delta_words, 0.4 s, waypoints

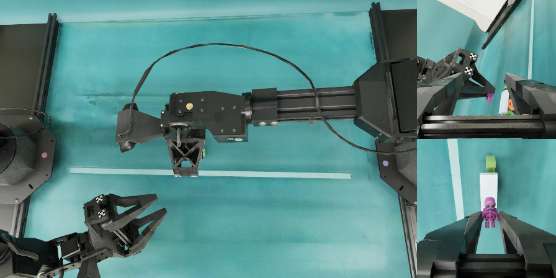R -43 620 156, 0 100 0, 1 0 100, 12. L -103 562 21, 91 0 42, 20 88 -44, 45. Camera 692, -1 96 27, 100 1 0

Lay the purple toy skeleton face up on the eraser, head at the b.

R left 2 down 10 near 2 tipaway 0 close 4 L right 0 open 1
